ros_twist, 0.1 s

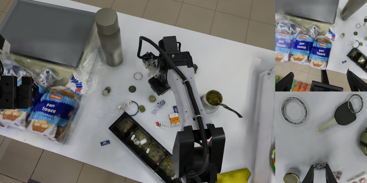R 486 12 17, 10 14 -98, 81 -58 0, 18. L 254 323 309, 42 9 -90, 25 -97 2, 92. Camera 153 -4 782, 35 11 -93, 30 -96 0

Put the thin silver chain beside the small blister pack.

right_twist: {linear: {x: 0.000, y: 0.000, z: 0.000}, angular: {x: 0.00, y: 0.00, z: 0.00}}
right_gripper: {position: 0.012}
left_twist: {linear: {x: 0.000, y: 0.000, z: 0.000}, angular: {x: 0.00, y: 0.00, z: 0.00}}
left_gripper: {position: 0.092}
